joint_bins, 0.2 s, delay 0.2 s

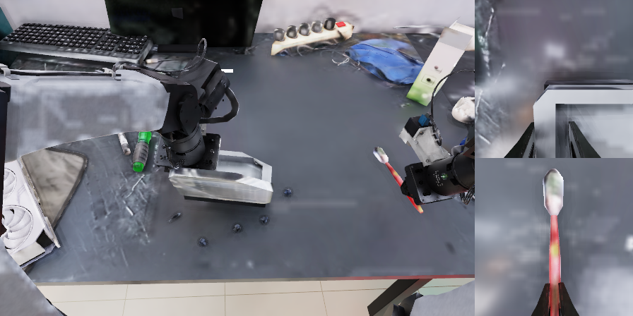R joints -31 84 46 -34 -17 -40, 277 -338 63, 40 10 -91, 20 -98 -2, 9. L joints -31 97 64 -40 -8 -22, 322 66 78, 33 -3 -94, -12 -99 -1, 33. Camera -65 0 571, 64 -3 -77, -2 -100 2

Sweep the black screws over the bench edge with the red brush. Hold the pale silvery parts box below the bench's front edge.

132 125 125 126 126 120 0 113 111 113 123 122 111 0
